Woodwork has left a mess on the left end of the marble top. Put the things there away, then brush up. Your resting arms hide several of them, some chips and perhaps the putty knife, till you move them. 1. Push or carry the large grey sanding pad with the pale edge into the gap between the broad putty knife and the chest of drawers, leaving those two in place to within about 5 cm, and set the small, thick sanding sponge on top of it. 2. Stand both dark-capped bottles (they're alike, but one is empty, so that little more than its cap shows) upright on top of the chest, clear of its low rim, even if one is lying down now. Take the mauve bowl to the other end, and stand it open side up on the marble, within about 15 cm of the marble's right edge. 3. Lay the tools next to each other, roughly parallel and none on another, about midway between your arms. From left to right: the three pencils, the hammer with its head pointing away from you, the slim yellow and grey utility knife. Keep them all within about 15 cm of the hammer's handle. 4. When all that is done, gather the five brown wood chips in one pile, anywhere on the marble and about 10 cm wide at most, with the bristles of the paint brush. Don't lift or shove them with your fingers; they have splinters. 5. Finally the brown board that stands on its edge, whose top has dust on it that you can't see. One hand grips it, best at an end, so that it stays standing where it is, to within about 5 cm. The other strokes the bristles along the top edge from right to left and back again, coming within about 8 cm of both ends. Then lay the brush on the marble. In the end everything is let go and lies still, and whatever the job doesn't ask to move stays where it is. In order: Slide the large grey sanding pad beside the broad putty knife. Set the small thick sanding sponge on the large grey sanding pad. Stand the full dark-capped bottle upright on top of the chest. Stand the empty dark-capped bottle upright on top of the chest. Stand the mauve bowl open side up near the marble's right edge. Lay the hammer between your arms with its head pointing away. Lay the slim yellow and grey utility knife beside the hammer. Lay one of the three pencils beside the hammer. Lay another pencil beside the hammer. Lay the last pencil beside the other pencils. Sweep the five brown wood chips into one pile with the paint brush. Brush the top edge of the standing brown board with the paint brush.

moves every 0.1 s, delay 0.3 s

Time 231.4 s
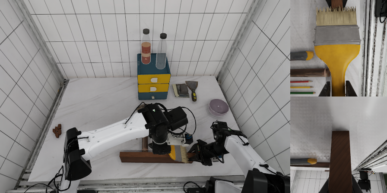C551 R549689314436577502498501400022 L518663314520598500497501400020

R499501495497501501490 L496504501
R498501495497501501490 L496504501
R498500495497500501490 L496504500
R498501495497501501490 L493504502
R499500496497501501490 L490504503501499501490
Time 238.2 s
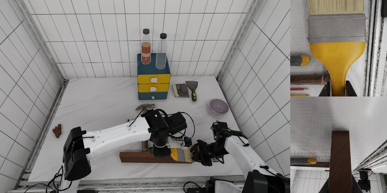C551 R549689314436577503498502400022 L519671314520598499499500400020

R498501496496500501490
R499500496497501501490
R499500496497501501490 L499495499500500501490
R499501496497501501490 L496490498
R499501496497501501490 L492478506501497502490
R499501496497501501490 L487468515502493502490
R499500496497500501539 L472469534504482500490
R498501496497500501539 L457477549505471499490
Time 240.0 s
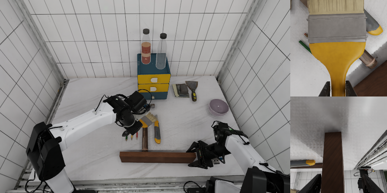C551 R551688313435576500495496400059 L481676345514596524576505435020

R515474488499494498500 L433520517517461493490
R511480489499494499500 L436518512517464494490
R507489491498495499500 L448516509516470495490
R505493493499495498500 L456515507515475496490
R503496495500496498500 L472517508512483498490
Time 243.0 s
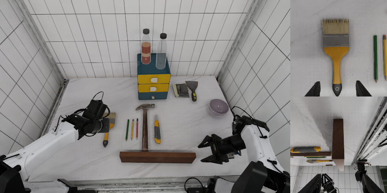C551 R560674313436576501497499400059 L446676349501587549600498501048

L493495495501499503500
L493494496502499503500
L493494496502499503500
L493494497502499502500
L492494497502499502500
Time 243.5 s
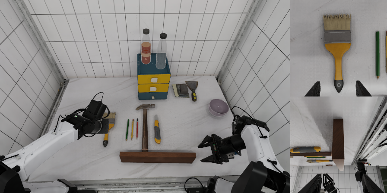C551 R560674313436576501497499400059 L446676348501588548600499500048

L492494497502499502500
L492494497502499503500
L493494497502499503500
L492494497502499503500
L492494498502498503500
L492494497503498503500
L492494498503498503500
L492494497502499503500
L492494498502499503500
L492494498503499503500
L492494498503499503500
L492495498502499503500
L492494498503499503500
L492494498503499503500
L492494498503499503500
L492494498503499503500
L492494498503499503500
L492496498502499503500
L493500497500499503500
L495504497499499503500
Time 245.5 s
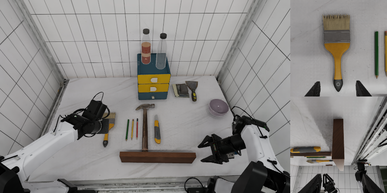C551 R560674313436576501497499400059 L446674348501587550600498501048

L496504497
L496504497
L497504497
L497504497
L497504497
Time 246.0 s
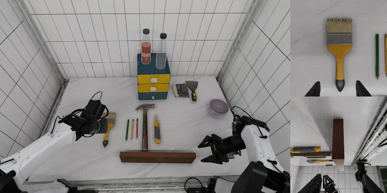C551 R560674313436576501497499400059 L445674348499586551600500502048

L498504497
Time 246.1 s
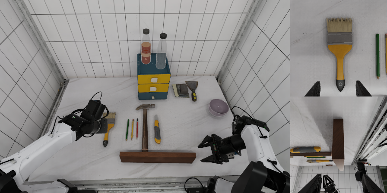C551 R560674313436576501497499400059 L445674348499586551600500502048

done
